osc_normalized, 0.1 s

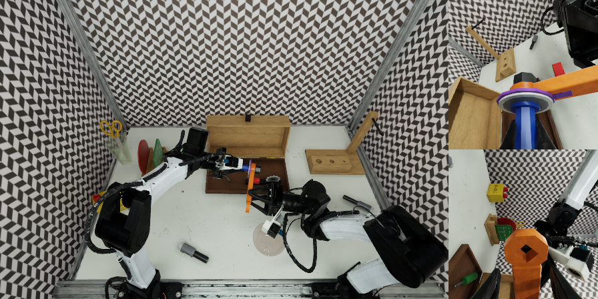R 240 -18 200, 16 99 2, -2 -2 100, 52. L 353 10 204, 6 -92 -38, -86 15 -50, 19. Camera -119 57 879, 63 1 -77, 0 -100 -2

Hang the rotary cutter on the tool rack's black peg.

[-0.003, 0.002, -0.002, 0.001, 0.003, 0.001, -0.10, 0.000, 0.000, 0.000, 0.000, 0.000, 0.000, 1.00]
